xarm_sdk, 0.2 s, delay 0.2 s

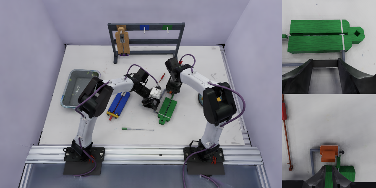R 342 -156 53, 28 -6 -96, -43 -90 -7, 14. L 265 -75 36, -39 -80 -45, -91 42 3, 48. Camera -148 8 966, 46 1 -89, 0 -100 -1
right.set_servo_cartesian([341.8, -155.6, 52.7, -175.6, -16.2, -27.1])
right.set_gripper_position(142)
left.set_servo_cartesian([265.3, -75.0, 36.3, 176.3, -63.3, -111.7])
left.set_gripper_position(470)

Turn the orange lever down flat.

right.set_servo_cartesian([345.7, -157.5, 53.6, -177.1, -17.6, -26.6])
right.set_gripper_position(135)
left.set_gripper_position(45)
